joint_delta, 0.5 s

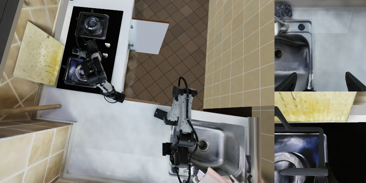R joints -137 95 41 1 -50 -46, -167 -559 84, 24 -82 -52, -96 -27 0, 14. L joints 15 51 58 -67 0 0, 201 285 215, 47 14 -87, 27 -96 0, 83. Camera 53 3 1070, -14 -6 -99, -38 92 0

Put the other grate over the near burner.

R500498506485500496486 L500500500500500500501
